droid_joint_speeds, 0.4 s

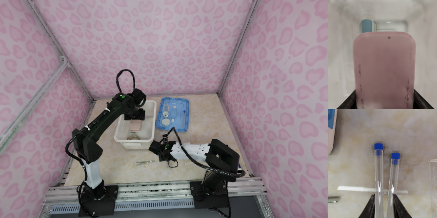R joints 60 88 49 -38 19 52, 191 -83 46, 38 1 -93, 10 -99 3, 27. L joints -33 113 115 -79 -9 -29, 367 95 203, 28 0 -96, -6 -100 -2, 70. Camera -136 -77 896, 63 0 -77, -4 -100 -3

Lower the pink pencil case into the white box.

[0.00, 0.13, -0.09, 0.23, 0.01, 0.01, 0.70, 0.05, 0.31, -0.53, 0.90, -0.05, 0.05, 0.38]
